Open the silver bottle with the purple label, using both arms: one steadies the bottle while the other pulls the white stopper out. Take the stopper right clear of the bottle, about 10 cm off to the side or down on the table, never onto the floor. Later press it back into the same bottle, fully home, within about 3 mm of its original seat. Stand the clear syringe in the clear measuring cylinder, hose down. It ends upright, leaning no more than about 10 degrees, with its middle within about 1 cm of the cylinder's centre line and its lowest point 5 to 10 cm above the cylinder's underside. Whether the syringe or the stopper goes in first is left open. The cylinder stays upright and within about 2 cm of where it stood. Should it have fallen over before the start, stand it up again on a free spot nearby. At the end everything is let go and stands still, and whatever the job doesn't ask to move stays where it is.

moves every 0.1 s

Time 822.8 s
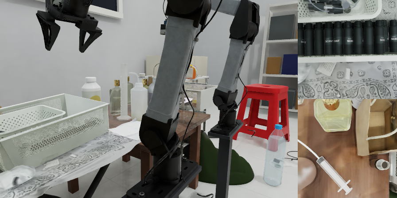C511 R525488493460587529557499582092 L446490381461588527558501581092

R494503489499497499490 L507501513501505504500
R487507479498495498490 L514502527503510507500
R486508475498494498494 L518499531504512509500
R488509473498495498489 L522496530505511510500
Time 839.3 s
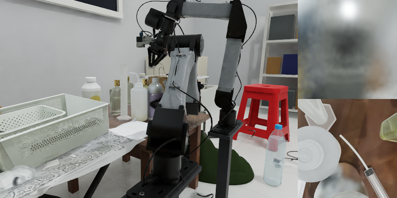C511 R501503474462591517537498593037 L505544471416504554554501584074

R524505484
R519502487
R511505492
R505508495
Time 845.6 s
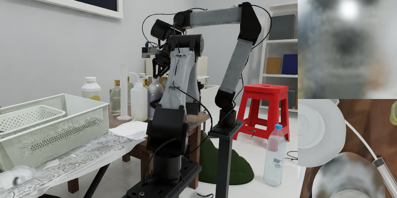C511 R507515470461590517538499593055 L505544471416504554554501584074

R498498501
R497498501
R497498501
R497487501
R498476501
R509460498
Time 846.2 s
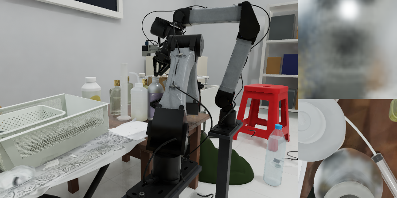C511 R508512469463592516538499592055 L505544471416504554554501584074

R522452494500500504500
R516465495501500504500
R505477498501499505500
R499491500
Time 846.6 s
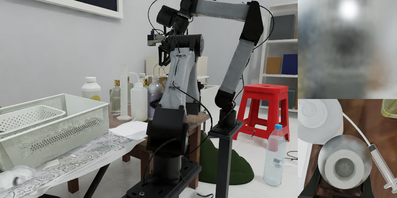C511 R513502468461590517539499592055 L505544471416504554554501584074

R499497499
R498497500
R498497500
R498497500
R498497500
R499497500
R499497500
R499498500
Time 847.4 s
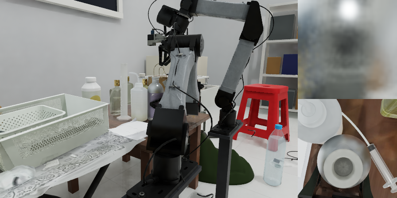C511 R513502468461591517539499592055 L505544471416504554554501584074

R498498500
R498498500
R499498500
R499499499
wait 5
R501498504496507501500 L500500500500500500519
R504499508493515501500 L500500500500500500519
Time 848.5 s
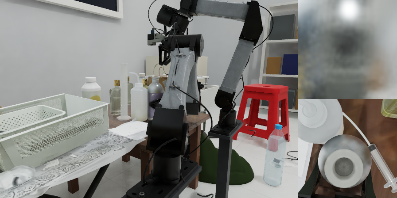C511 R514502469461591517540500591055 L505544471416504554554501584086

R506499511490522501500 L500500500500500500511
R507499511489525501500
R507499511489527502500 L508496497501503500500
R507499510489527503500 L516492493501507499500
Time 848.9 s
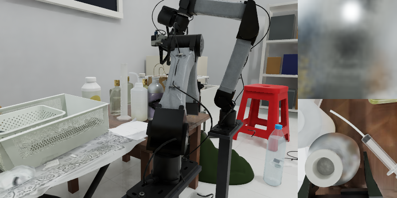C511 R516501472465592516558508581055 L505543471416503554554500584091

R507499510488528503500 L523491486501512499500
R507499509488528503500 L530487482502516499500
R506500509489527502500 L528468483502520498500
R506500508489526502500 L522457486498523499500
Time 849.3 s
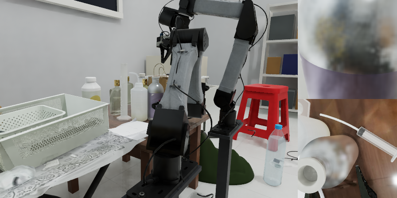C511 R519501476468593515578517560055 L510543463423505564564504577091

R504500506491521502500 L516457493499520498500
R504501506491521502500 L514456494501523497500
R505501506491522502500 L512461491499525497500
R504501505493518501500 L511469493499521498500
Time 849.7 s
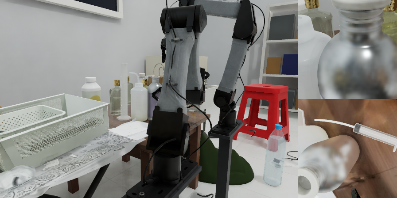C511 R520501478469594514588523542055 L512530459436509577577504564091

R504501505492520501500 L507462495502522495500
R505502506491522501500 L503464492500524496500
R505503507490526502505 L497459488502526493500
R505504507489527502505 L497454490504527491500
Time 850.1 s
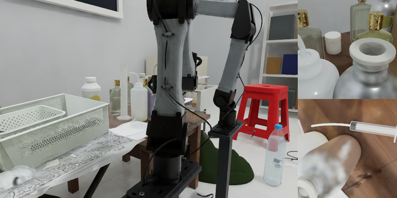C511 R521501479471595512594526524057 L509521456449512585586502551091

R505505506489527501500 L496458492504527490496
R505506506489527501500 L496460494505527489500
R503505504492521501500 L504471496505522491500
R504506503492521501500 L503472497504522490493
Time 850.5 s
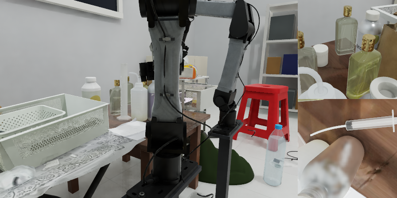C511 R523502481472596509596528496059 L501509453467514593594494534086

R505509503491522500500 L499471496503521489494
R504510502492519499500 L498467497505517490500
R504513502491520499500 L499454498508518488492
R504516503490522499500 L494452498507519487494
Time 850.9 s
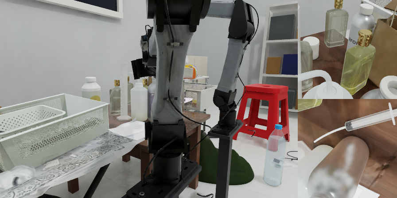C511 R523503482472596508593529477059 L494506451479521595596485525077

R504516502491519499500 L495456498507516489500
R503518502490520499500 L496454498507518487492
R503519503490521499500 L493457497505519486494
R503518502491518499500 L494460497505516488500
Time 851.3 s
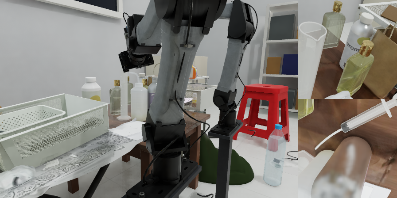C511 R524505483473596506588527461059 L486500449488523597595474518069

R503520502491519499500 L496459498506517488492
R503522502491521499500 L492463499504518486494
R504521501491519499500 L491466498503516487500
R504522501491520499500 L492464497504517487494
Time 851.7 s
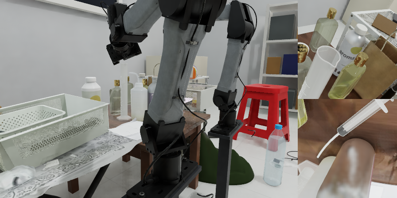C511 R524510484473596503580524445059 L477492449498522597592462510062

R504524501491521500500 L490462496504518486494
R504523500492519499500 L490465497505516487500
R505525499491520499500 L489464495505518487500
R504526500492521500500 L488465493505519486500
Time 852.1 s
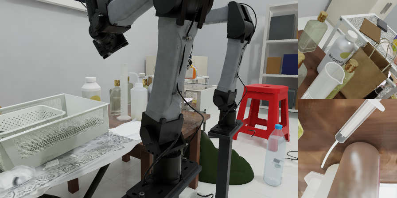C511 R524516486473596501567520429059 L467484448512521597585448501057

R505525499492519500500 L488465493505518488500
R506530498491521500500 L501474494505515492500
R506535499490524501500 L511481496505512497500
R507542498489526501500 L514485497504509499500
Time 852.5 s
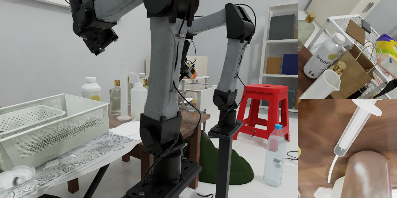C511 R524524487472596500554516417059 L462481447521517596580440493057

R508540497490525500500 L510486498503506500500
R507532496491521500500 L508486499503505500500
R507527496492518500500 L507486499503504501500
R507524497494515500500 L507486499503504501500
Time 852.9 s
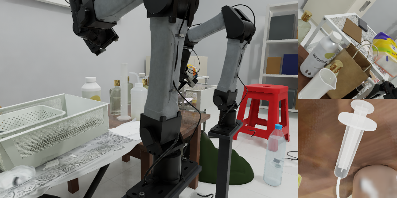C511 R525535488470596498534509406059 L463481446524517596579440491057

R507524497494513499500 L507486499503504501500
R506521496495511499500 L507486499503504501500
R506519496495510499500 L507486499503504501500
R506519496495509498500 L506486499503503501500
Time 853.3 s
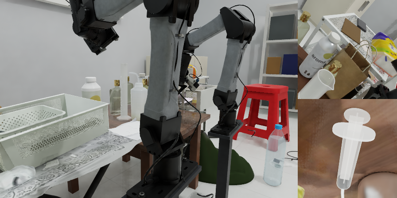C511 R526539488469595499526507404059 L464480446524516596580440490057

R506518497495508498500 L506488499502503500500
R506517496495507498500 L505492499
R506513496496505498500 L504493499
R505508497498503499500 L504495499
